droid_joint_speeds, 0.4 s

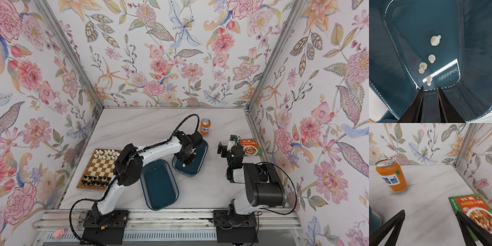R joints -2 89 16 53 4 -1, 369 -328 89, 94 -10 -34, -9 -99 4, 95. L joints -55 131 111 -65 -2 -18, 274 -73 57, 9 -6 -99, -59 -81 -1, 26. Camera -120 -60 882, 63 -1 -77, 0 -100 1

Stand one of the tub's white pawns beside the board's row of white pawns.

[0.00, 0.00, 0.00, 0.00, 0.00, 0.00, 0.00, 0.00, 0.06, 0.00, -0.01, 0.01, 0.00, 0.73]
